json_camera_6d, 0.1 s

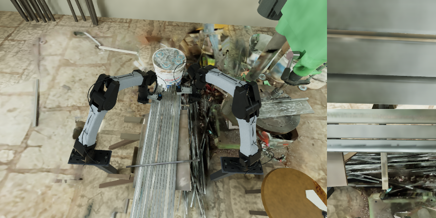R 170 -59 966, -19 50 84, 9 -84 53, 39. L -126 -43 1028, -5 52 85, -5 85 -52, 8. Camera 850, 2 -51 -86
{"right": {"position": [0.170, -0.059, 0.966], "rotation": [-0.978, -0.177, -0.113, 0.092, -0.845, 0.527], "gripper": 0.039}, "left": {"position": [-0.126, -0.043, 1.028], "rotation": [0.997, 0.073, 0.017, -0.053, 0.851, -0.522], "gripper": 0.008}}

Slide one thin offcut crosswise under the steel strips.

{"right": {"position": [0.165, -0.061, 0.965], "rotation": [-0.979, -0.162, -0.126, 0.073, -0.849, 0.524], "gripper": 0.039}, "left": {"position": [-0.123, -0.043, 1.027], "rotation": [0.997, 0.072, 0.006, -0.058, 0.847, -0.528], "gripper": 0.000}}
